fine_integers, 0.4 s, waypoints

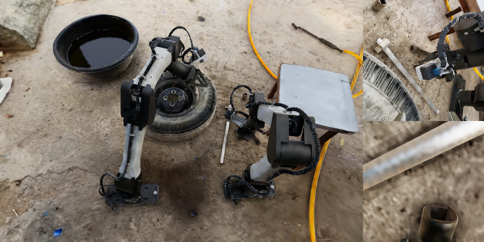R 236 -245 15, 10 10 -99, 74 -67 1, 31. L 380 -70 206, -25 -82 -52, -64 -26 73, 36. Camera -181 39 879, 50 -2 -86, -5 -100 -1
23600,-24486,1472,-28156,-12517,-2123,3114,37972,-7023,20618,19246,-8821,1551,3575

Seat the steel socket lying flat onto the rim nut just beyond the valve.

24016,-24624,1942,-28191,-12658,-2378,3040,37961,-7041,20651,19220,-8926,1588,3604
